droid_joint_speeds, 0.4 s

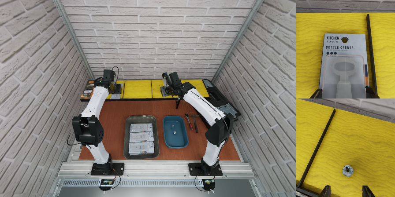R joints 32 107 108 -47 9 8, 449 -57 266, 65 23 -72, 34 -94 1, 42. L joints -2 102 99 -49 -1 -4, 473 290 239, 61 -1 -79, 0 -100 2, 49. Camera -124 61 886, 63 -1 -78, 0 -100 1

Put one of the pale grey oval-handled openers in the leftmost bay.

[0.00, 0.00, 0.01, -0.02, 0.01, 0.01, 0.52, -0.01, 0.09, 0.05, 0.05, 0.00, -0.01, 0.47]
